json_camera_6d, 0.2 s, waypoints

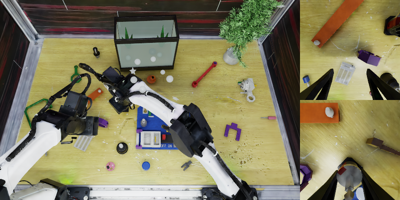R -118 15 899, -20 24 95, 71 -63 31, 52. L -249 102 818, -1 16 99, 100 1 0, 74. Camera 857, 1 -42 -91
{"right": {"position": [-0.118, 0.015, 0.899], "rotation": [-0.671, -0.741, 0.041, 0.713, -0.628, 0.310], "gripper": 0.052}, "left": {"position": [-0.249, 0.102, 0.818], "rotation": [0.012, -0.987, 0.160, 1.000, 0.013, 0.003], "gripper": 0.074}}

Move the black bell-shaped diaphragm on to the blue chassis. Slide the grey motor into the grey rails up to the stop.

{"right": {"position": [-0.097, -0.001, 0.863], "rotation": [-0.674, -0.737, 0.044, 0.712, -0.633, 0.303], "gripper": 0.040}, "left": {"position": [-0.229, 0.085, 0.805], "rotation": [0.006, -0.987, 0.161, 1.000, 0.006, 0.000], "gripper": 0.064}}
